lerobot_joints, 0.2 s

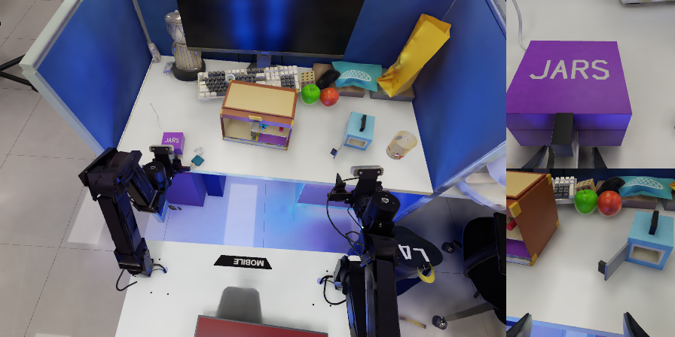R joints -7 26 24 -16 -15 -3, 264 -295 198, 93 12 -33, 12 -99 -2, 56. L joints -4 114 21 71 -6 -2, 400 300 16, 92 4 -38, 6 -100 2, 30. Camera -118 -21 908, 48 1 -88, 6 -100 2
{"right_j1.pos": -7.0, "right_j2.pos": 26.4, "right_j3.pos": 23.7, "right_j4.pos": -15.6, "right_j5.pos": -14.9, "right_j6.pos": -3.4, "right_grip.pos": 64, "left_j1.pos": -4.3, "left_j2.pos": 113.6, "left_j3.pos": 20.9, "left_j4.pos": 71.2, "left_j5.pos": -6.0, "left_j6.pos": -1.7, "left_grip.pos": 34}

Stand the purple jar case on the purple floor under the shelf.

{"right_j1.pos": -7.0, "right_j2.pos": 26.4, "right_j3.pos": 23.7, "right_j4.pos": -15.6, "right_j5.pos": -14.9, "right_j6.pos": -3.4, "right_grip.pos": 66, "left_j1.pos": -4.2, "left_j2.pos": 114.3, "left_j3.pos": 21.5, "left_j4.pos": 71.6, "left_j5.pos": -5.8, "left_j6.pos": -1.6, "left_grip.pos": 34}
